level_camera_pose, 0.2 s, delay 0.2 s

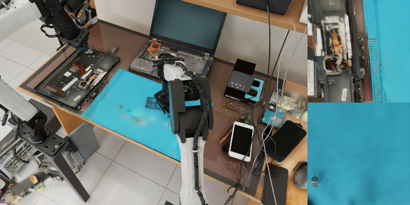R 56 786 558, 0 100 -3, 65 -2 -76, 21. L -250 565 689, 18 93 31, 84 2 -54, 17. Camera 809, 0 79 61, 100 0 0
R514696390500600497565498424021 L437641422518593531584502446017

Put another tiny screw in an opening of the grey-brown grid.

R514698391500600499566499425022 L437641422518593531584502446018
